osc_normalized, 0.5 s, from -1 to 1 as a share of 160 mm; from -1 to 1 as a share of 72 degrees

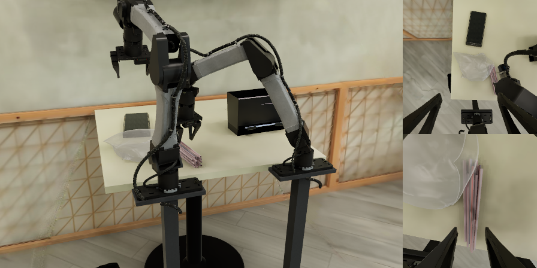R 241 109 74, 11 2 -99, 25 -97 1, 49. L 275 275 317, 46 0 -89, 0 -100 1, 93. Camera -1004 455 613, 88 -29 -37, -31 -95 0

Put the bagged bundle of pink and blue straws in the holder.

[0.009, 0.017, -0.158, 0.006, 0.005, -0.031, -0.06, 0.000, 0.000, 0.000, 0.000, 0.000, 0.000, -1.00]
